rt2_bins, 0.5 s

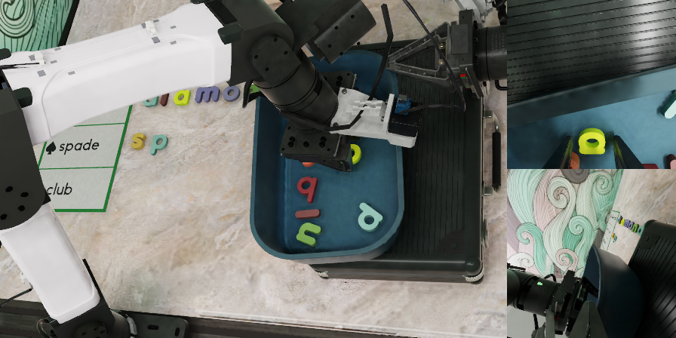R 320 -48 132, -1 100 -4, 24 -3 -97, 0. L 238 13 81, -2 -16 -99, -99 11 1, 38. Camera -121 -205 779, 40 40 -83, 17 -92 -36

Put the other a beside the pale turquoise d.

0 128 128 128 128 128 128 255 128 128 126 129 129 128 157
